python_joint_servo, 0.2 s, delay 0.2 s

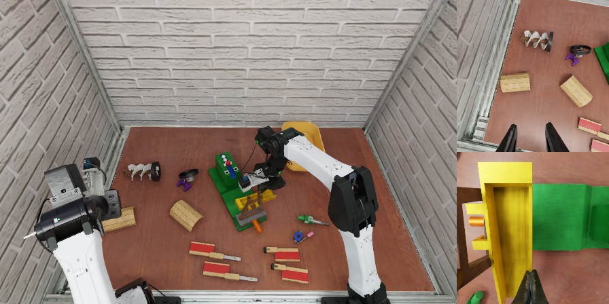R joints 30 125 111 -74 -16 -85, 349 -47 107, -13 26 -96, 91 42 -1, 3. L joints 29 52 71 -71 11 14, 208 380 283, 60 12 -79, 20 -98 0, 28. Camera -131 70 901, 63 0 -77, 0 -100 0
right.servo_j([0.530, 2.185, 1.941, -1.299, -0.285, -1.478])
right.gripper.move(0.003)
left.servo_j([0.506, 0.914, 1.232, -1.241, 0.190, 0.243])
left.gripper.move(0.028)

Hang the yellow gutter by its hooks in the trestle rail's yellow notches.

right.servo_j([0.519, 2.182, 1.909, -1.270, -0.286, -1.481])
right.gripper.move(0.000)
